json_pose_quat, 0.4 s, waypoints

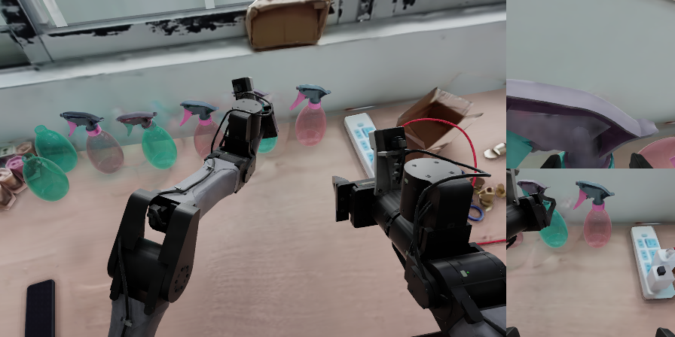R 311 -228 243, 90 0 -44, -1 -100 0, 91. L 623 -108 134, 90 -36 -25, -28 -91 30, 49. Camera 5 -9 713, 61 -7 -79, -16 -99 -4
{"right": {"position": [0.311, -0.228, 0.243], "rotation": [0.001, -0.848, 0.004, -0.529], "gripper": 0.091}, "left": {"position": [0.623, -0.108, 0.134], "rotation": [0.208, 0.790, -0.025, 0.576], "gripper": 0.049}}

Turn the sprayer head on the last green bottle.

{"right": {"rotation": [0.001, -0.849, 0.004, -0.529], "gripper": 0.092}, "left": {"position": [0.625, -0.104, 0.135], "rotation": [0.197, 0.788, -0.018, 0.582]}}
